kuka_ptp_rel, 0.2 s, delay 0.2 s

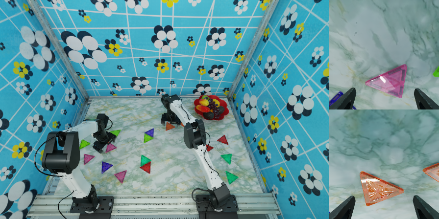R joints 25 156 149 -84 0 31, 462 -96 25, -2 0 -100, -12 -99 0, 84. L joints -1 104 63 -49 0 -58, 306 298 28, -1 0 -100, 83 -55 -1, 84. Camera -116 -49 898, 64 -1 -77, -1 -100 0

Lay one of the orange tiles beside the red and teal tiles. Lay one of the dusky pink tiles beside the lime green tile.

R: PTP_REL {A1 0.03, A2 0.50, A3 0.51, A4 0.07, A5 0.00, A6 -0.08}
R: GRIP(76.5)
L: PTP_REL {A1 0.00, A2 0.32, A3 -0.45, A4 0.73, A5 0.01, A6 -0.17}
L: GRIP(76.8)
